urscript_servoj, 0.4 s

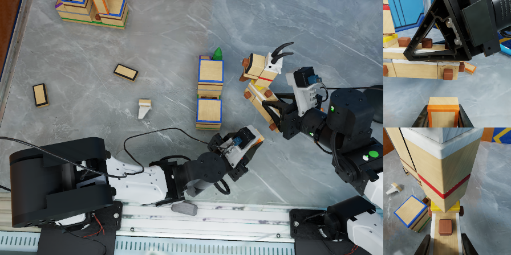R joints 22 52 24 -2 -18 2, 260 -137 146, 64 60 -48, 60 -78 -18, 32. L joints -75 100 32 52 -23 -7, 177 -97 111, 61 -76 -24, -78 -63 1, 31. Camera -30 42 792, 32 0 -95, 4 -100 1
servoj([0.3920, 0.9066, 0.4152, -0.0320, -0.3222, 0.0345]) # right
rq_move(170) # right
servoj([-1.3140, 1.7370, 0.5555, 0.9150, -0.3985, -0.1177]) # left
rq_move(171) # left

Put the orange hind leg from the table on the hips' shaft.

rq_move(255) # right
servoj([-1.3094, 1.7470, 0.5786, 0.9838, -0.3856, -0.0997]) # left
rq_move(255) # left
